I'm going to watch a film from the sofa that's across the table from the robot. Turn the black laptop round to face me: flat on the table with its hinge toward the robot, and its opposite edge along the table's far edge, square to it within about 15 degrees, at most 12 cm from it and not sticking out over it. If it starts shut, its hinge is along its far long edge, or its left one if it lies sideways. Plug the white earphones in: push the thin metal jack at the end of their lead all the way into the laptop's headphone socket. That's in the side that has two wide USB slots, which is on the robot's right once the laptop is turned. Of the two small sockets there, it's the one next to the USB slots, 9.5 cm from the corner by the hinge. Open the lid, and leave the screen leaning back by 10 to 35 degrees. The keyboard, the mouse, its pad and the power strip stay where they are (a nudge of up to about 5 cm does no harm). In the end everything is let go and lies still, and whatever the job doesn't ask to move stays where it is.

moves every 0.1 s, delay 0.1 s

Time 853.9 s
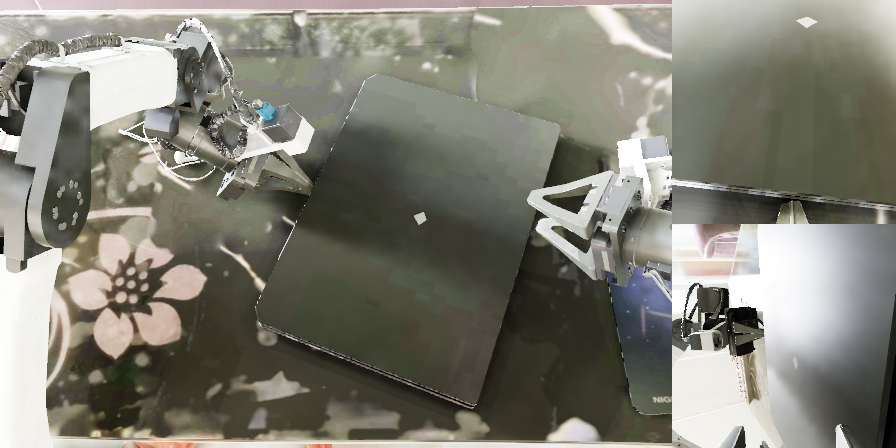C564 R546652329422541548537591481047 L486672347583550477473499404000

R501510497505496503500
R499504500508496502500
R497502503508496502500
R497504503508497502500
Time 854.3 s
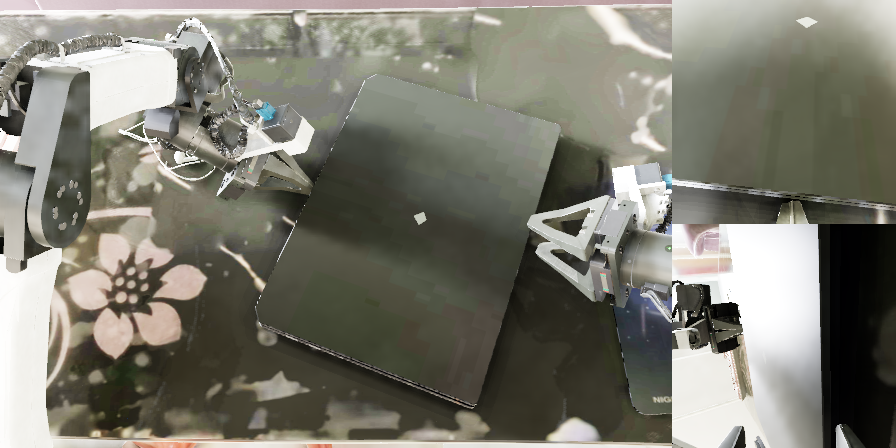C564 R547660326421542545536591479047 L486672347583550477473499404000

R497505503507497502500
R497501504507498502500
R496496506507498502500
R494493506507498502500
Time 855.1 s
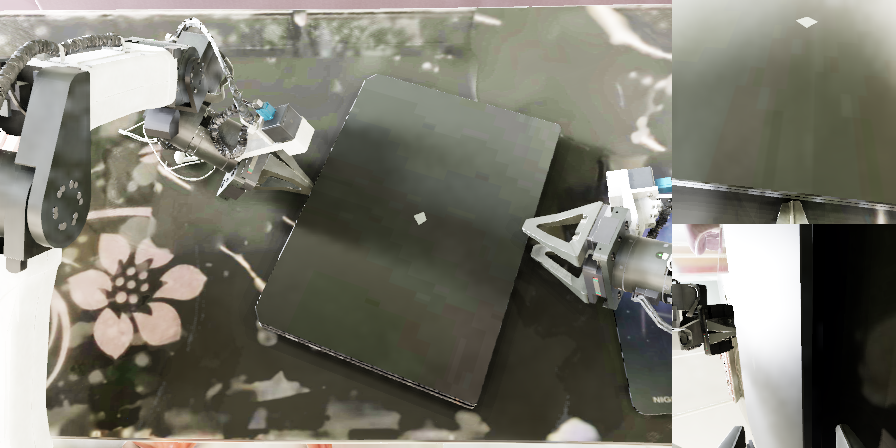C564 R546663327421540546537591483047 L486672347583550477473499404000

R491493502503498504500
R493493502503498503500
R494493502503498503500
R494493503503497503500
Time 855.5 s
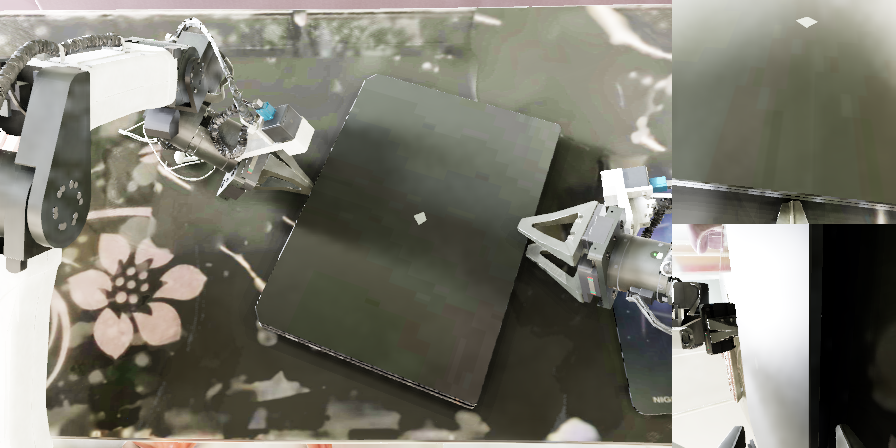C564 R545663327421540546536592483047 L486672347583550477473499404000

R494493503503497503500
R494493502503497503500
R494492502503497503500
R494492503503497503500
R494492502503497503500
R494492503503497503500
R494492503503497503500
R494492502503497503500
R494492503503497503500
R497493502503498502500
R500493501503498502500
R502493501503499502500
R501493500502498502500
R500492501502498502500
R498492501502498502500
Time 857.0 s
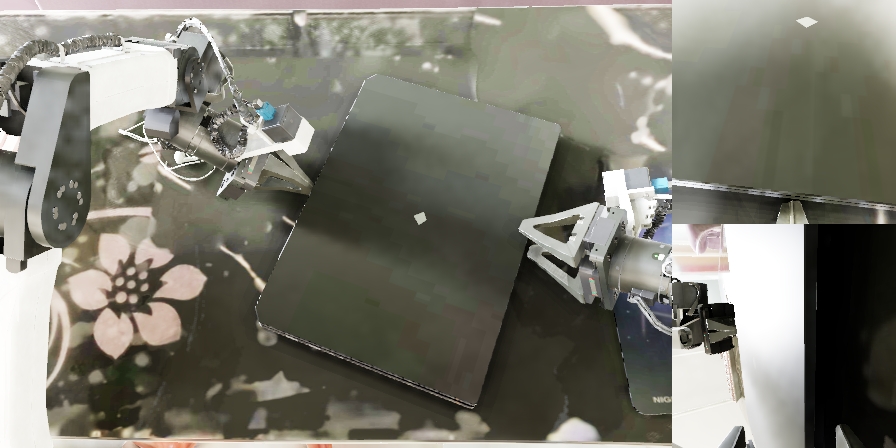C564 R546663327421540546536591482047 L486672347583550477473499404000

R498491503503498502500
R498490503503498502500
R498490503503498502500
R498490503503498502500
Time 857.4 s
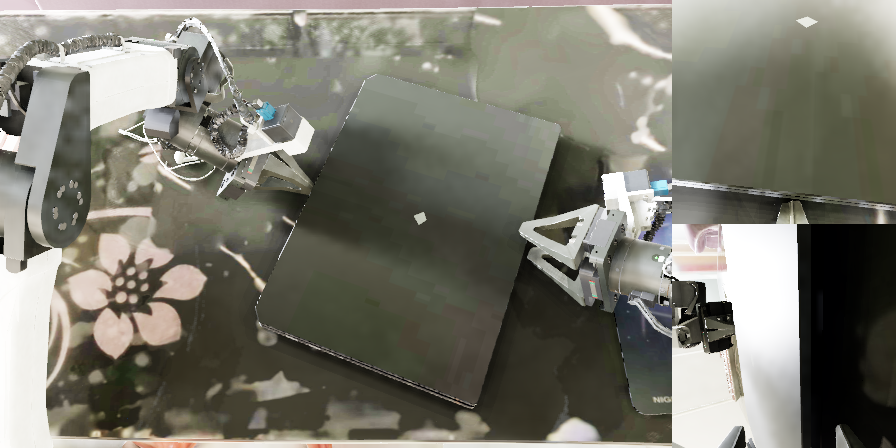C564 R546663326421541546536591482047 L486672347583550477473499404000

R498490504504498502500
R499490504504498502500
R499490504504498502500
R499490504504498502500
R499491504503499502500
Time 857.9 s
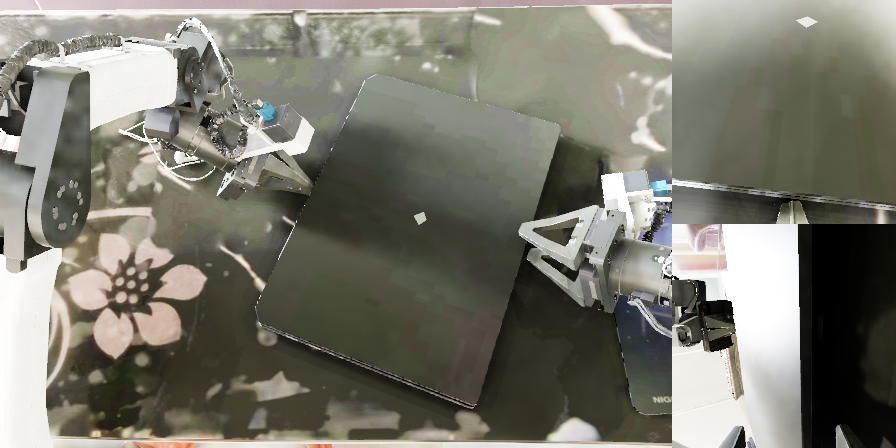C564 R545663326421540546536592482047 L486672347583550477473499404000

R499491504503499502500
R499491504503499502500
R499491505503499502500
R498489504504498503500
R496487503504497505500
R495485502504497506500
R495484502504496507500
R496485502504497505500
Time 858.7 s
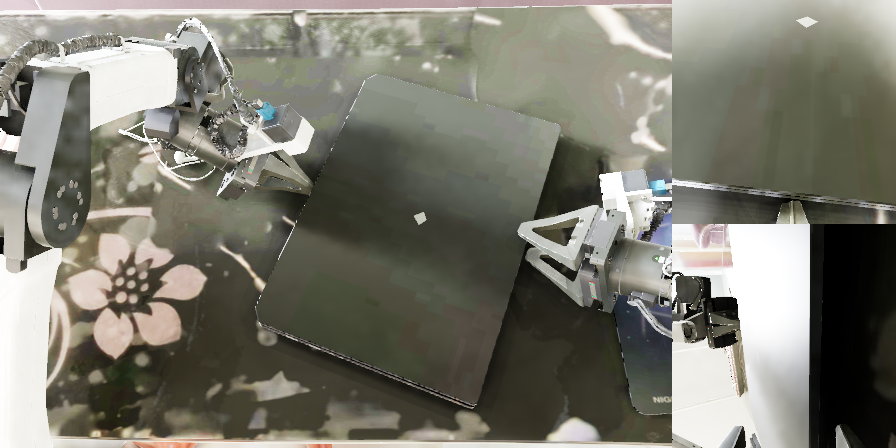C564 R545662326419537545534593484047 L486672347583550477473499404000

R497487503504497504500
R498489503503498503500
R498489504503498503500
R499490504503499502500
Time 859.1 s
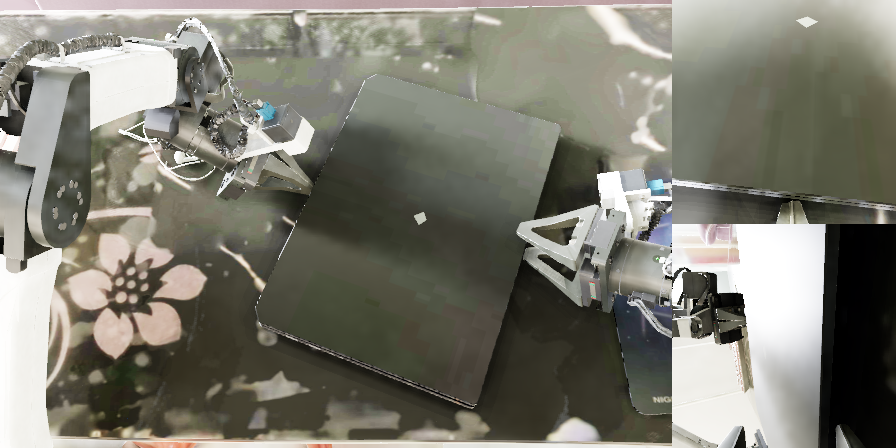C564 R544661326418536544532593484047 L486672347583550477473499404000

R499490504503499502500
R499490504503499502500
R499490504503499502500
R499490504503499502500
R499491504503499502500
R500492504503499501500
R500493504503499501500
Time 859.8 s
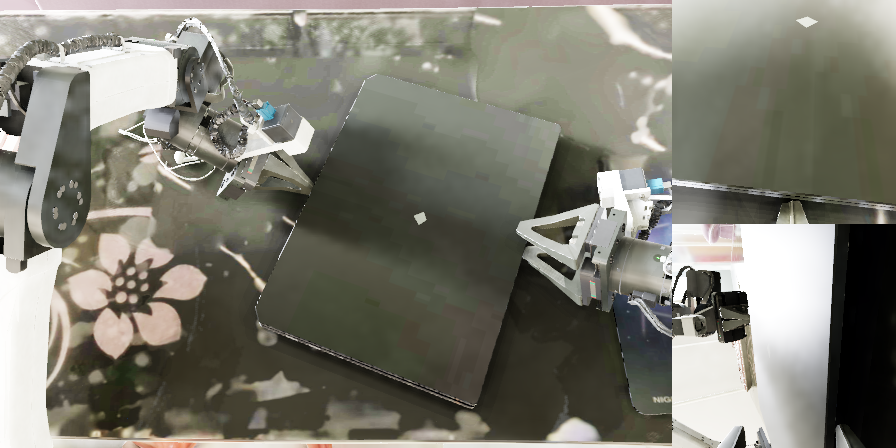C564 R544661326417535544531594485047 L486672347583550477473499404000

R500493504503499501500
R500493504503499501500
R500493504503499501500
R500493504503499501500
R500493504503499501500
R500493504503499501500
R500493504503499501500
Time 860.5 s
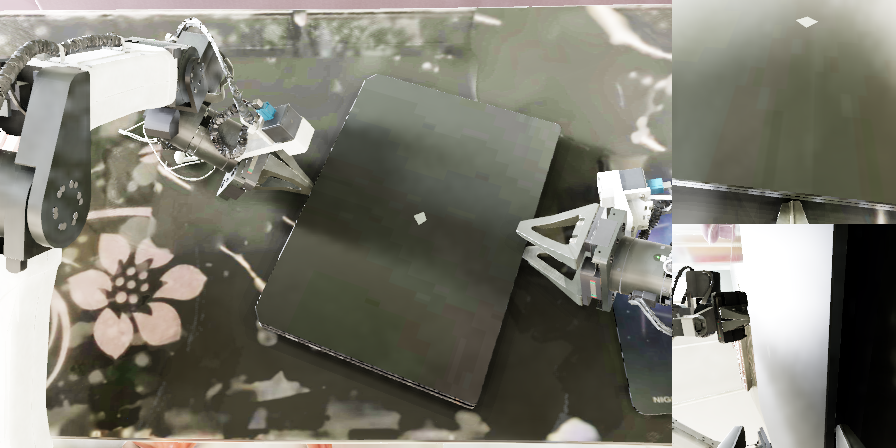C564 R544661326417535543531594484047 L486672347583550477473499404000

R500493504504499501500
R500494504504499501500
R500495504504500499500
R501497505503500498500
R498497504503499498500
R496497503503498498500
R494497503503497498500
R492497502503497499500
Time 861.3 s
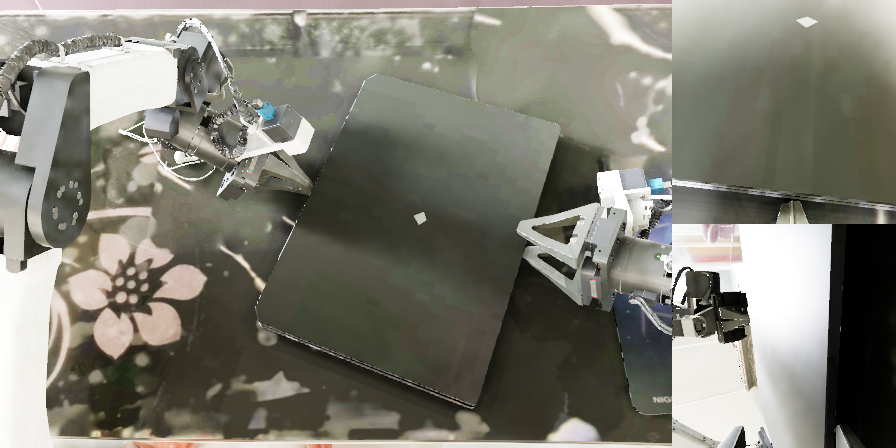C564 R544661326417535543531594483047 L486672347583550477473499404000

R492496502504497499500
R492496502504497499500
R493496502504497499500
R494496502504497499500
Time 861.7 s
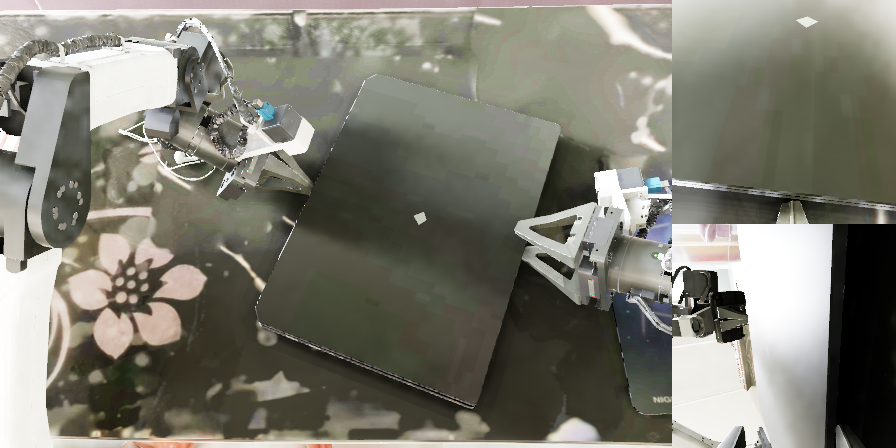C564 R543661326417536543532593483047 L486672347583550477473499404000

R494496502504497499500
R494496502504497500500
R494496502504497500500
R494496501504497500500
R494496502504497500500
R494496502504497500500
R494496501504497500500
R494496501504497500500
R494496501504497500500
R494496502504497500500
R490491500504495503500 L507498496498501498500
R487487498503493507500 L512495492497502496500
R483482496505490510500 L515494489497503495500
R480476495507488512500 L518493487496503494500
R477471495509486514500 L519492486496503493500
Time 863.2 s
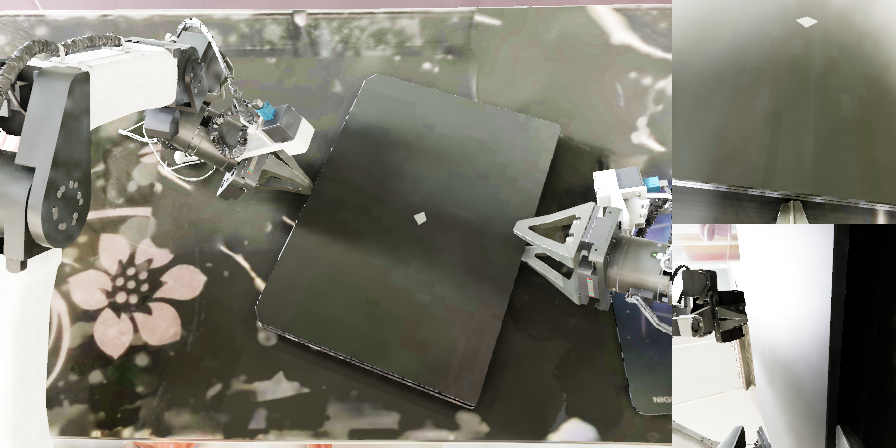C564 R543661326417536542532593484047 L486672347583550477473499404000

R477468494510485515500 L521491485495504493500
R479465494511486515500 L521491485495504493500
R481464494511487515500 L521491485495504493500
R484466494510488513500 L521491485495504493500
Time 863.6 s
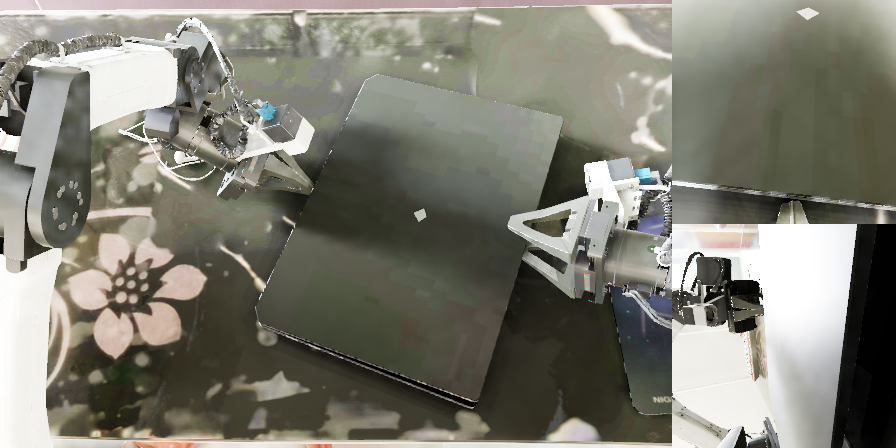C564 R540657326413529539527596489047 L486672347583550477473499404000

R485468495509489511500 L521491485495504493500
R487468495508491509500 L520491485495504493500
R488469495507492507500 L520491485495504493500
R489470495506493506500 L521491485495504493500
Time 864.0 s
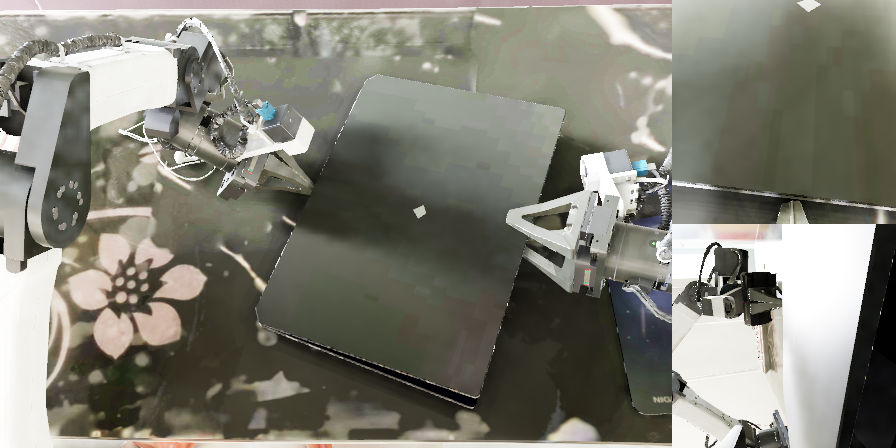C564 R539653326411525537524597493047 L486672347583550477473499404000

R489471495504493506500 L521491485495504493500
R490473495503494505500 L520491485495504493500
R491474495502495504500 L519492486495503493500
R491475495501496504500 L519492486496503493500
